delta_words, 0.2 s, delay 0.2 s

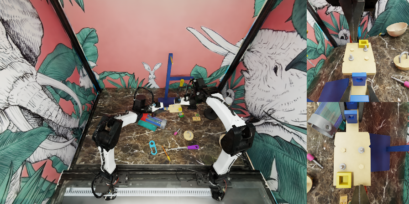R 195 672 504, -44 85 28, -6 -34 94, 0. L 75 703 496, 98 17 13, 6 35 -93, 20. Camera 886, 0 78 62, 100 0 0

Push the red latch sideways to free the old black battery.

R right 2 up 5 away 9 tipaway 1 L near 1 tipaway 0 close 20
